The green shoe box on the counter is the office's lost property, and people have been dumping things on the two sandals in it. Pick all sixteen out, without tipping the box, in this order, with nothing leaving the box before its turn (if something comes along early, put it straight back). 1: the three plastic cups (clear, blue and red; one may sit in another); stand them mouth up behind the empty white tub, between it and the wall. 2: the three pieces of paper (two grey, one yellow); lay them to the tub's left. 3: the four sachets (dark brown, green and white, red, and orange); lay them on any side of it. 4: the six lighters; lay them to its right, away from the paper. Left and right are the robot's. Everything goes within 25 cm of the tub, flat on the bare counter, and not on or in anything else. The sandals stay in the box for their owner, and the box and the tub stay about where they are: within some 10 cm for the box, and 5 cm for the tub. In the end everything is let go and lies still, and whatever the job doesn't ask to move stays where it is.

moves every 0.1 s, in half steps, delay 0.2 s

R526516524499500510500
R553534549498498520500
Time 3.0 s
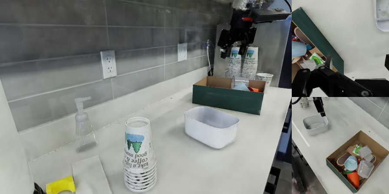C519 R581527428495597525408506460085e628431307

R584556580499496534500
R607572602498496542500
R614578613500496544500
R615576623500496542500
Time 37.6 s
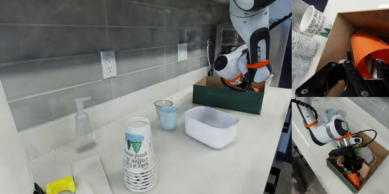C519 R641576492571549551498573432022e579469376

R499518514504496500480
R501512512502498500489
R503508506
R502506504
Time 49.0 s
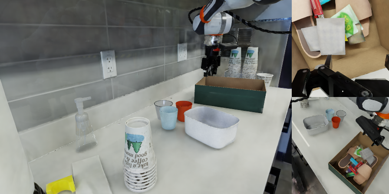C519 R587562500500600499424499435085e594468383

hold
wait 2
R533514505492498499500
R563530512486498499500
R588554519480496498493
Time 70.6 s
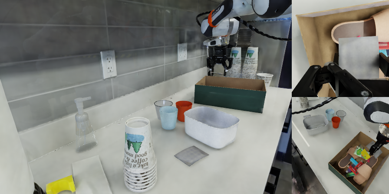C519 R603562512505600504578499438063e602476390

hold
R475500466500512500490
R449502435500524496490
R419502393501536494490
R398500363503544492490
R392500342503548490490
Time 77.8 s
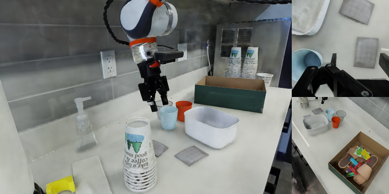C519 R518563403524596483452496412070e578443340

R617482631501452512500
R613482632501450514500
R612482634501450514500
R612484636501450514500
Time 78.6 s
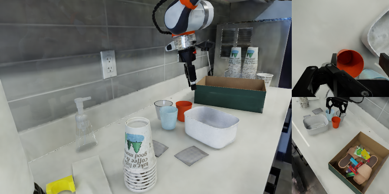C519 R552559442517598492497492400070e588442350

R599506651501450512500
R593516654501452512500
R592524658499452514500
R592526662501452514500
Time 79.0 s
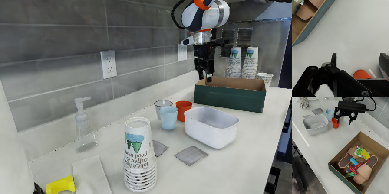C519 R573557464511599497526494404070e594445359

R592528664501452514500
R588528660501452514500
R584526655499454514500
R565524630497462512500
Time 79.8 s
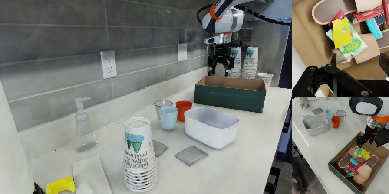C519 R600560499502600501561500421070e602461380

R483508516
R487508511
R491508509
R495510507
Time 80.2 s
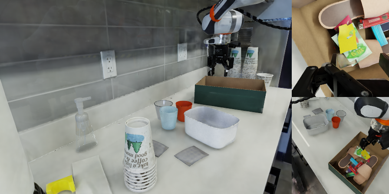C519 R598561500501600500563499422070e602465383

R499508506
R500506504
hold
hold
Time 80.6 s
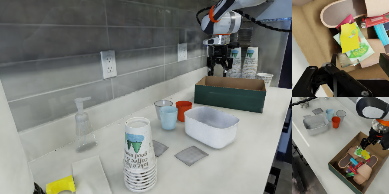C519 R598562501500600499563499422070e602466384

R498496498
R498496496
R500498496
R500498496
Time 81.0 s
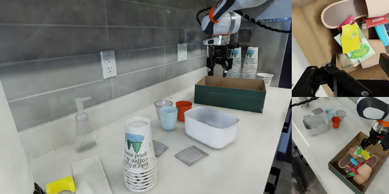C519 R598562502500600500563500422070e602467385

R500498496
R500498496
R500498496
R494534497494484499488
R486568497488468499488
R488592499490472499491
R495606509494482499500
R503590512498492496500
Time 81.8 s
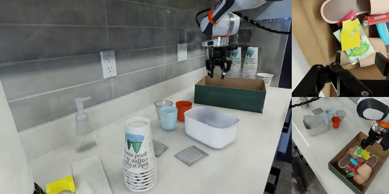C519 R595567499499600495571497429058e602470386

R506568516
R506550518506498497500
R504538518506498499500
R503534514506498499500
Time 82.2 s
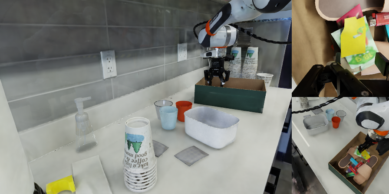C519 R596580498501600492572494431058e601475389

R505534510
R505528510
R505520510
R503514510
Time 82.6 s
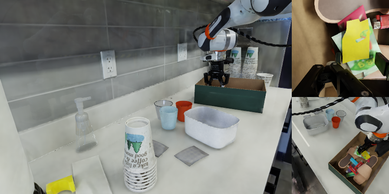C519 R596583498501600492573494432058e601477390

R503510510
R503510510504498500470
R503510510504498500470
R503508508504500500473
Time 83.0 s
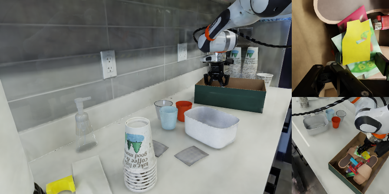C519 R596584499501600493573494432055e601477390

R502508504502500500483
R502508500502500500484
R502508500500500500484
R502506498500500500484
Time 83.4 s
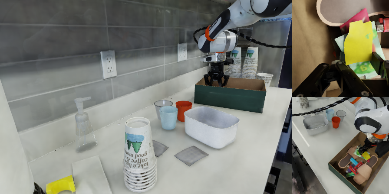C519 R596584500501600494573496432045e601477390

R502506498
R502504498
R502504498
R502504498
R502490500
R502474500
R502448500
R502422500
R502392498
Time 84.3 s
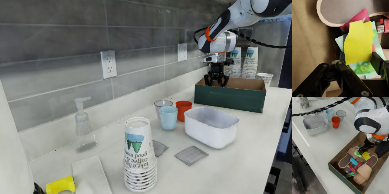C519 R596584500500600495573496432045e602477390

R502368496
R501370492
R503386490
R503420490
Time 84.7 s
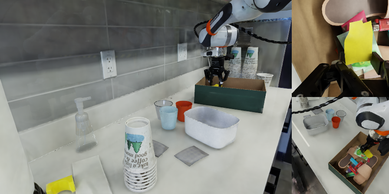C519 R596573501499600496573498432045e602474389

R505448489496500496490
R505464489495500494490
R505470489495500494490
R505470491
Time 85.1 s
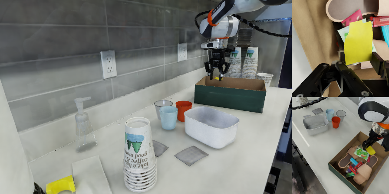C519 R595566501499600496573498432045e603470387

R503470492
R503472494
R502476496
R500486496
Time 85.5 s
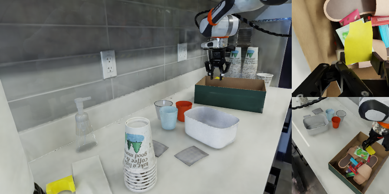C519 R596564500500600494574496433045e603470387

R498494498
hold
R500504500
R502504500
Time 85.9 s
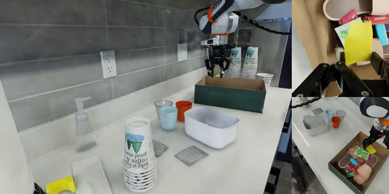C519 R596562500501600494574495433045e603470386

R502504500
R500504500
R500504500
R500504500
R500504500
R500504500
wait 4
R486480485
R475460466502502500490
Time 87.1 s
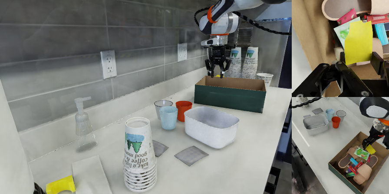C519 R596562500501600494573495432045e602468385

R446462421504506500490
R424470381504508500490
R409480348506508499490
R405490327504508500490
R408494318506508499490
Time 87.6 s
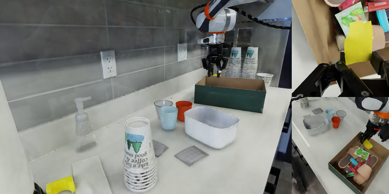C519 R586560490502600495571495430045e599460378

R414494318506508499490
R418492321506510499490
R418492325506510499490
R419492329508510501490
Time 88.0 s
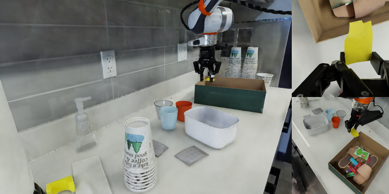C519 R569561466504600496568494427045e596447363

R415492333508508501490
R415492335508508503490
R414490340508508503490
R414490344508508503490
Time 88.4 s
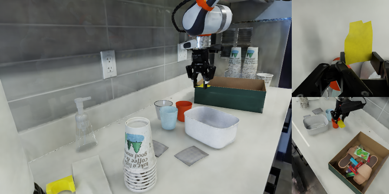C519 R553562439505600497564495424045e597438348

R413490348508508501490
R413490350508508501490
R411490354508508501490
R411492356508508503490
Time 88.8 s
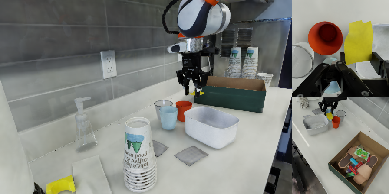C519 R540563418506600498562495422045e598435339

R412492358508508503490
R414502364508508503490
R415510368508508503490
R448560423506506501490
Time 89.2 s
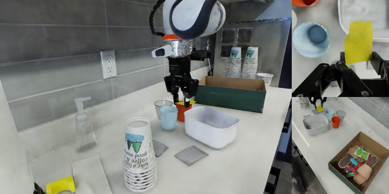C519 R525563395507600500559496419045e598433333

R481606474506506501490
R506636520504506502490
R514650539504506502490
R508630541
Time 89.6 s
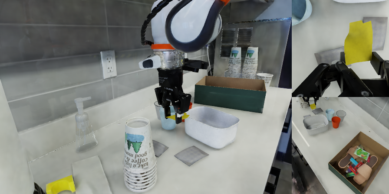C519 R520574383506600502557498418045e593435333

R502606536e438546566
R495572529e457536552
R488548523
R482524518
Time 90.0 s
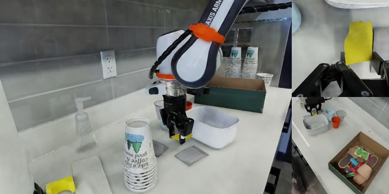C519 R524593386507600503556498417045e584440340

R479510514
R479502512
R481500514
R483500514
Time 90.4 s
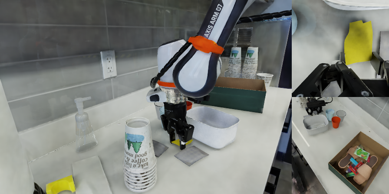C519 R523596387507600503556498417045e581442343

R487500511
R493502509
R496502504
hold
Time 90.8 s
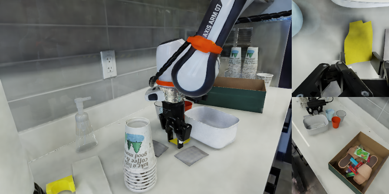C519 R522595389506600504555500417045e581443344

hold
hold
hold
hold
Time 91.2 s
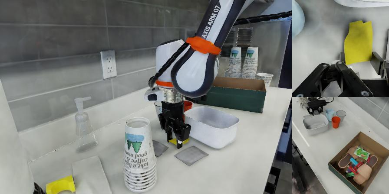C519 R521596389506600504555500417045e581443345

R502500500500500500514
R502500498500500500507
R502500498500500500507
R502500498
R502500498
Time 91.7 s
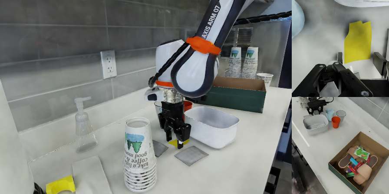C519 R521596389506600504555500417051e581443344

R502500498
R502500500
R502500498
R502500500
R502500500
R502500500
R500468498
R500436498
R502380500
R508334499
R524326518498512498500
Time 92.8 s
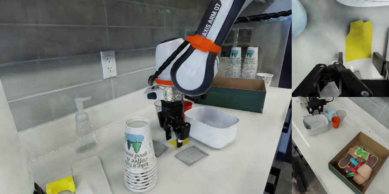C519 R520589390506600505555501417051e586440341

R539338532496522500500
R560382558496542500500
R574422579496560502500
R584454596496572502500
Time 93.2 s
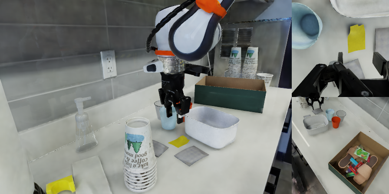C519 R524569395506600506547502412051e595434335

R585470604494578503500
R583474606494580503500
R577472607494580503500
R573476609494580503500
